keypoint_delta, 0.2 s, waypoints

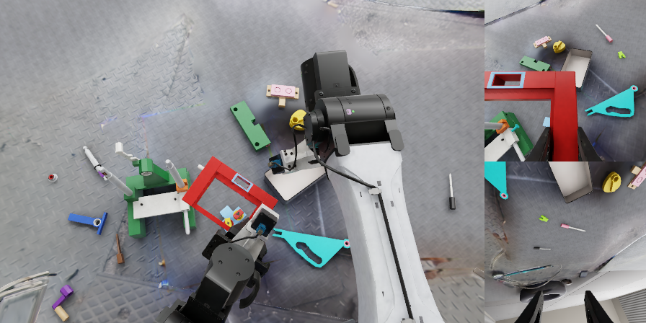R 182 534 228, 40 88 26, -23 -18 96, 42. L 18 617 105, 35 60 72, 82 17 -54, 27. Camera 875, 0 93 36, 100 0 0

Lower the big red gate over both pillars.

L505491493495477518541486491
